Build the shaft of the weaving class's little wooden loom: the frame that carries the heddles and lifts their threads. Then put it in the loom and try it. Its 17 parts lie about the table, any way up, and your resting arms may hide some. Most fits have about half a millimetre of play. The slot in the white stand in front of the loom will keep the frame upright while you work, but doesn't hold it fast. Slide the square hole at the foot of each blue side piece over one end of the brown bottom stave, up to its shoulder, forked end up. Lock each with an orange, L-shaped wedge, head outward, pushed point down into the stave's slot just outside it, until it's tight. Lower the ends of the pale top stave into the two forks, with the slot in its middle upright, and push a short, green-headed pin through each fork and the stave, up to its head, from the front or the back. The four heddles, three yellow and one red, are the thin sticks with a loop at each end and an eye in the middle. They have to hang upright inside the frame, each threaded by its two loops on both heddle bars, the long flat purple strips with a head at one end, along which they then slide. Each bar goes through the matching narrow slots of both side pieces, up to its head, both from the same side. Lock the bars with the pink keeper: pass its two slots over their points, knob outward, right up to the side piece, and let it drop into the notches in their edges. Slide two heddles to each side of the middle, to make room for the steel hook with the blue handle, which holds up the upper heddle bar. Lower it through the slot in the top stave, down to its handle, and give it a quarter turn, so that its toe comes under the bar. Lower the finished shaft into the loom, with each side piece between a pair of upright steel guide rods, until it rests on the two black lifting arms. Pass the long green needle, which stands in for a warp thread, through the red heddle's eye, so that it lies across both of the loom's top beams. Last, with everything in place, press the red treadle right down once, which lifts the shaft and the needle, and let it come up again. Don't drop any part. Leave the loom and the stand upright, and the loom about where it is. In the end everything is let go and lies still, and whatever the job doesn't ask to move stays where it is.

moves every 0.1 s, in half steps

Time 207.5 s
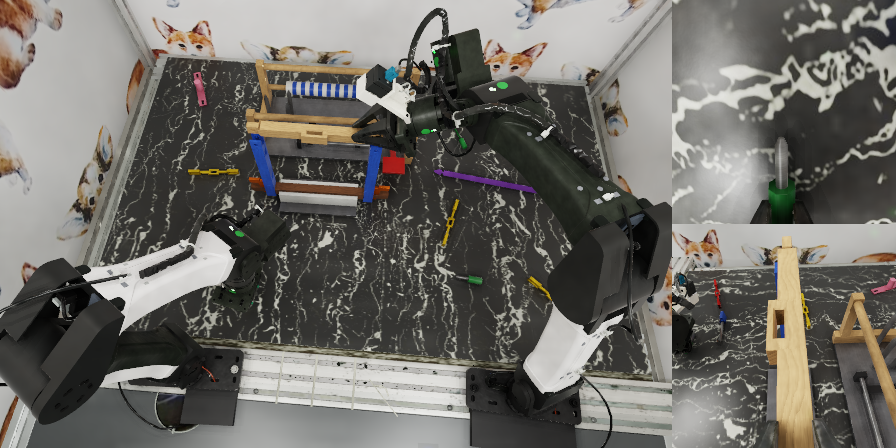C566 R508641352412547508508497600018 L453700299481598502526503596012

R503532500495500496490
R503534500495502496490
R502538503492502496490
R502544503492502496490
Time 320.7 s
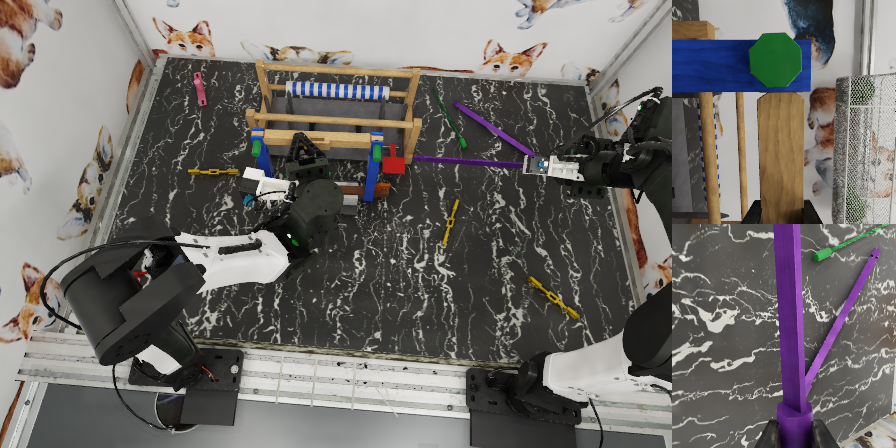C566 R603666350480581554507446584017 L485649356478502598500400502019

R464418503543490500490
R468426507536494500490
R472436509531496501490
R471446508524496502490
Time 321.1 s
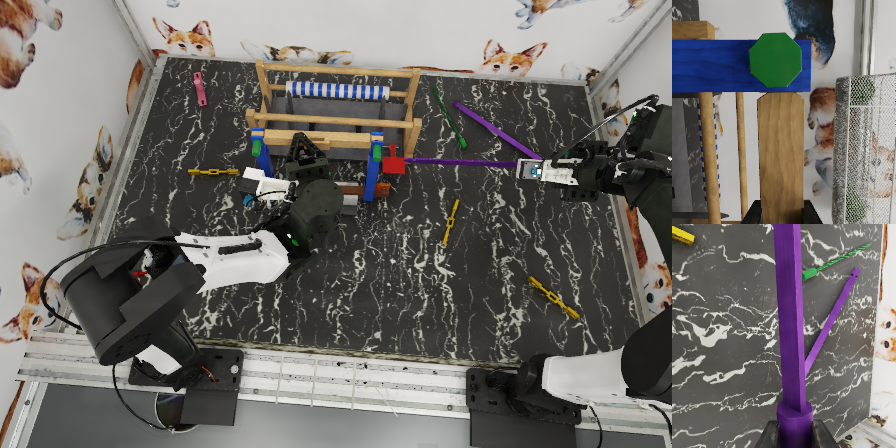C566 R599663350478577560504440580017 L485649356478502598500400502019

R472450504522496503490
R475446504523498500490
R477448503523498500490
R480446503523498500490
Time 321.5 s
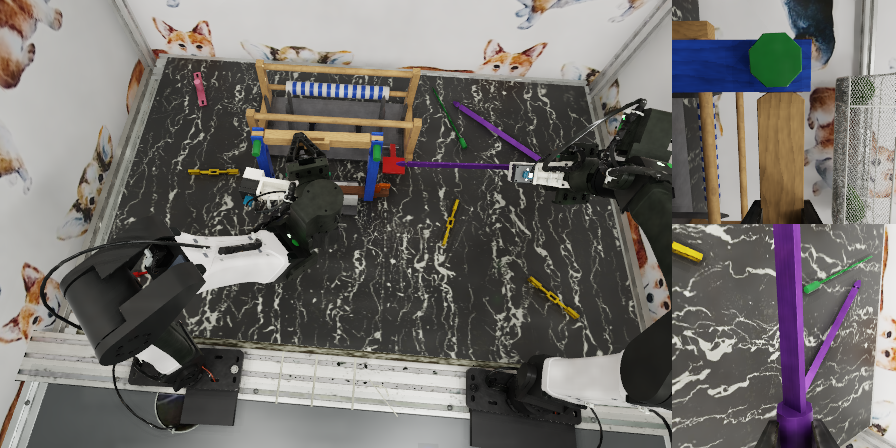C566 R595664349477577560503439579017 L485649356478502598500400502019

R488446504523500500490
R494446505520500500490
R496446505520500500490
R498446507520500500490
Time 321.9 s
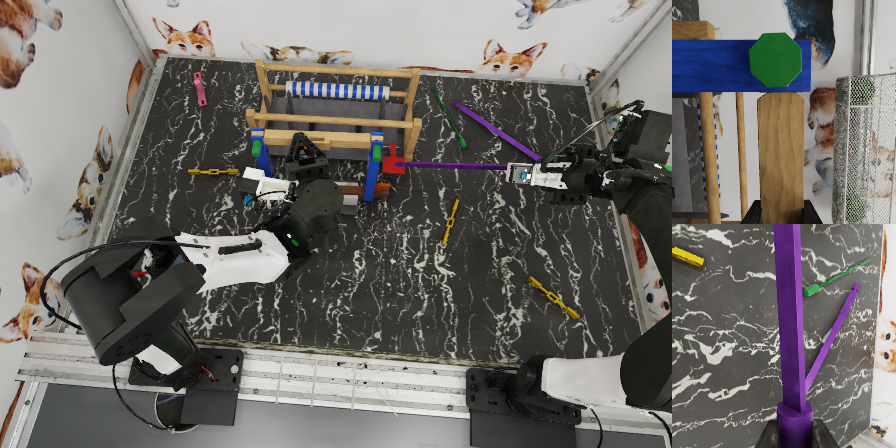C566 R594664349477576560503439579017 L485649356478502598500400502019

R498446507520500500490
R498446507520500500490
R498446507520500500490
R498446507520500500490
R496450505519500498490
R496464505514500499490
